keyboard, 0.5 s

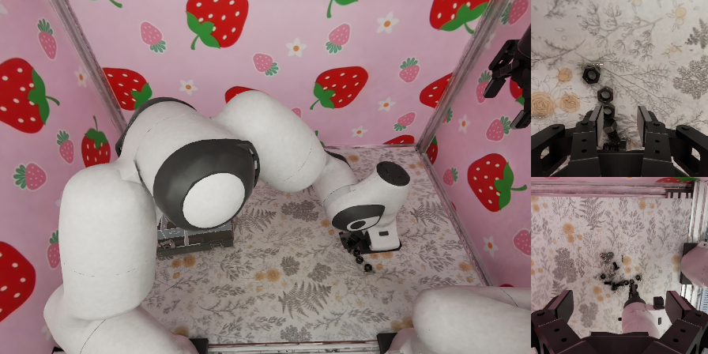R 429 347 445, 0 100 0, 3 0 -100, 85. L 246 784 387, 0 100 0, -100 0 -9, 33. Camera 866, -2 77 64, 100 2 0

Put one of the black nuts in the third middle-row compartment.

L> d15 f7 s4 x1
